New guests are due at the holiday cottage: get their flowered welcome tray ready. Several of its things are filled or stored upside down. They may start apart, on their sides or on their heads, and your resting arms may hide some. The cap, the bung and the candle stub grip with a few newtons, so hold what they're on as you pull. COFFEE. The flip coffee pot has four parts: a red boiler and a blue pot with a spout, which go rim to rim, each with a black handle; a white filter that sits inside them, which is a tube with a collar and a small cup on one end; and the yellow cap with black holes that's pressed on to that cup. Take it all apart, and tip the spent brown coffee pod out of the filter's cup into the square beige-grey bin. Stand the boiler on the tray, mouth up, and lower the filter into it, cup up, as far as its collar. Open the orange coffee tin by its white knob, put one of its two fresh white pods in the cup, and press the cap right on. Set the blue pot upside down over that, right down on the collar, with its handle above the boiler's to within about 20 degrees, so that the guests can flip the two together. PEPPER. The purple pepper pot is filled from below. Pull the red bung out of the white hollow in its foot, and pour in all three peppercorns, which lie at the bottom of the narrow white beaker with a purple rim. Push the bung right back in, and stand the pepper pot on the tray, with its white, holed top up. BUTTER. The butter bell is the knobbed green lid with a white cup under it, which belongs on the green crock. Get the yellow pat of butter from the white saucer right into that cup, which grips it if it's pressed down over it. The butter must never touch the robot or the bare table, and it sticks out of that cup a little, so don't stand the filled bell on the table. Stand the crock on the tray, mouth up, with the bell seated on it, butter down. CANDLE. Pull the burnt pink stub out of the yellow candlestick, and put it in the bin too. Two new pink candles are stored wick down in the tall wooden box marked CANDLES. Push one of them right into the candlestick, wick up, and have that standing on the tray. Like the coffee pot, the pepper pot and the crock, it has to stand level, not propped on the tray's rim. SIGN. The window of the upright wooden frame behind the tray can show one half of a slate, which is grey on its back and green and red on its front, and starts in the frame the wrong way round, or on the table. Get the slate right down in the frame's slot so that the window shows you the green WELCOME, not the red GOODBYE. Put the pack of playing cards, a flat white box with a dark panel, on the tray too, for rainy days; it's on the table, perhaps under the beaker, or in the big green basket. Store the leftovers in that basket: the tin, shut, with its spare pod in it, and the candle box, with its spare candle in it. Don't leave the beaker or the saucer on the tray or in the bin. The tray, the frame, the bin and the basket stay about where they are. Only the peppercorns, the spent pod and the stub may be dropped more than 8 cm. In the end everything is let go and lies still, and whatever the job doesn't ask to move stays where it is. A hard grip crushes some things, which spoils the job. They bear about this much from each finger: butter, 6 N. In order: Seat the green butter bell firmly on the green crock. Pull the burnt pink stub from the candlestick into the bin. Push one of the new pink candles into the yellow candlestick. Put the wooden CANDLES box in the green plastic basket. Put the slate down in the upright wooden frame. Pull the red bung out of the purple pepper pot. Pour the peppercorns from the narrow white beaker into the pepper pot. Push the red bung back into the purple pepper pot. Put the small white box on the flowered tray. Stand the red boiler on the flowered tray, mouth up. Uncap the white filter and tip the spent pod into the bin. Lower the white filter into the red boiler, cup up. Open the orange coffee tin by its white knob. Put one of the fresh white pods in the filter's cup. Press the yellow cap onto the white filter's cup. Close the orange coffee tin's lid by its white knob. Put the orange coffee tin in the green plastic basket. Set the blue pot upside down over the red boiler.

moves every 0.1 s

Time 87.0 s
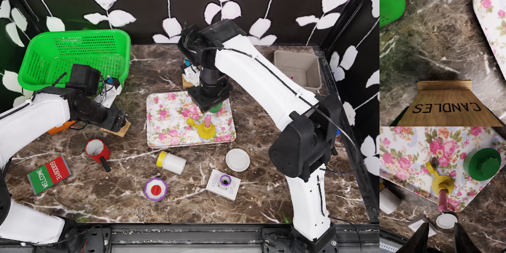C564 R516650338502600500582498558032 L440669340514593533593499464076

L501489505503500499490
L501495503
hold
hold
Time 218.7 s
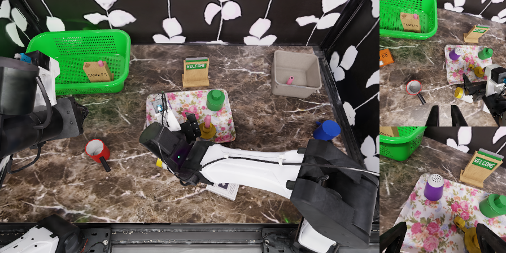C564 R489656333484553583593480531089 L445610312517575564597476503016

R521500469483476494500
R522502467483476494500
R524505464483475494500
R525507463483475493500
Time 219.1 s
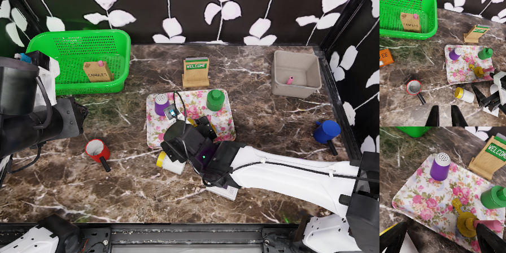C564 R498657324472567569583480552089 L445610312517575564597476503016

R526510462483476494500
R525512461484476494500
R526515460484477494500
R526516460485478495500
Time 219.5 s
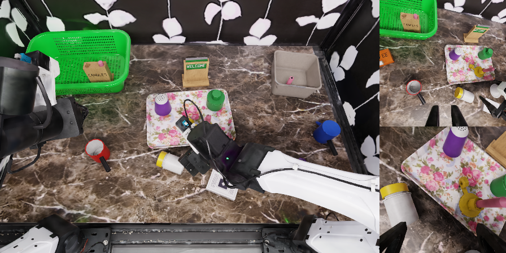C564 R507662315465578553569484570089 L445610312517575564597476503016

R525516461485479496500
R525517461486480496500
R525518462487481497500
R524519462488482497500
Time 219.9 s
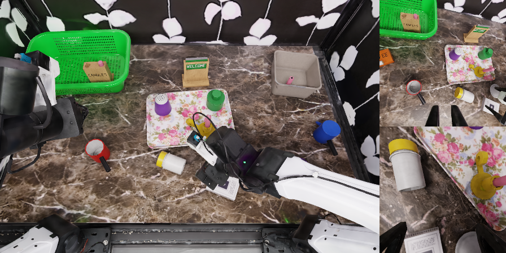C564 R516668305463585537557489582089 L445610312517575564597476503016

R516512471491486499500
R513510474492488500500
R512508477492489501500
R514509477492490500500
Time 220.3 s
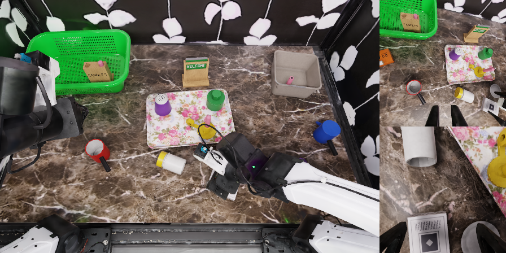C564 R521673299463589528548493587089 L445610312517575564597476503016

R510506480493492501500
R507505482494493501500
R507504484495494502500
R507503485495495502500
